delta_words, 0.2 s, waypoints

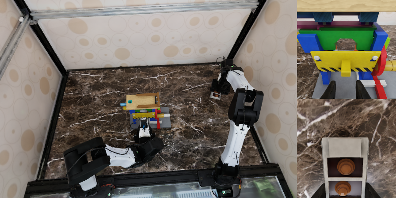R 420 878 619, 8 98 21, 95 -1 -32, 49. L -23 822 374, -6 25 97, 100 0 7, 30. Camera 927, 0 84 54, 100 0 0

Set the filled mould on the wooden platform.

R right 1 up 9 away 2 tipaway 1 close 41 L right 0 tipaway 0 open 1
